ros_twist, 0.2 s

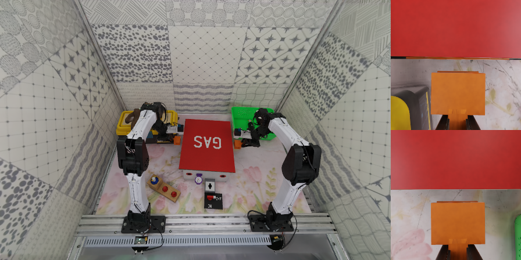R 368 -213 144, 4 43 -90, 100 -7 1, 16. L 400 194 146, -2 -43 -90, -100 7 -1, 16. Camera -132 80 886, 63 -2 -77, -1 -100 2

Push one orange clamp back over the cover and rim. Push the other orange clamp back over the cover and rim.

right_twist: {linear: {x: 0.000, y: 0.000, z: 0.002}, angular: {x: 0.00, y: 0.01, z: -0.02}}
right_gripper: {position: 0.000}
left_twist: {linear: {x: 0.001, y: -0.016, z: -0.005}, angular: {x: 0.00, y: 0.00, z: 0.00}}
left_gripper: {position: 0.000}
